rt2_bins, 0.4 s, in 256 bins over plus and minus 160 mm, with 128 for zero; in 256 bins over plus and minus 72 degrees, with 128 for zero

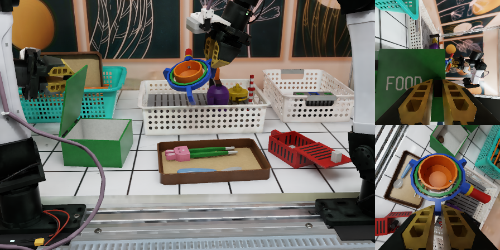R 294 -44 209, 2 42 -91, 86 45 23, 9. L 265 273 186, 43 -88 -20, -5 -24 97, 12. Camera -572 51 403, 93 -4 -37, -4 -100 0

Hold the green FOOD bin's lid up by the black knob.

0 128 129 129 129 127 128 255 128 128 128 128 128 128 237
